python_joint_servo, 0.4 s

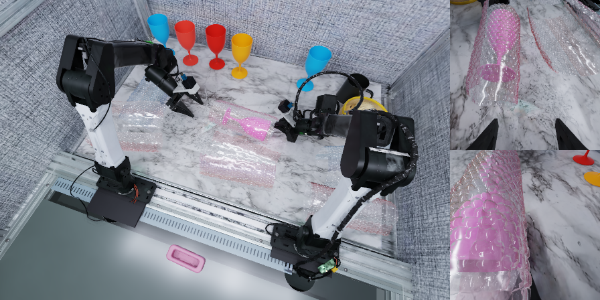R joints 6 113 58 -10 -52 -60, 374 -129 43, 18 81 -55, 98 -19 3, 2. L joints -1 114 77 -67 54 105, 318 162 100, -14 -81 -57, -99 17 1, 59. Camera -91 -80 710, 41 13 -90, 30 -95 0
right.servo_j([0.112, 1.966, 1.019, -0.167, -0.912, -1.053])
right.gripper.move(0.002)
left.servo_j([-0.015, 1.992, 1.353, -1.162, 0.945, 1.832])
left.gripper.move(0.059)

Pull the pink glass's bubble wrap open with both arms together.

right.servo_j([0.105, 1.968, 1.007, -0.201, -0.931, -1.060])
right.gripper.move(0.000)
left.gripper.move(0.058)
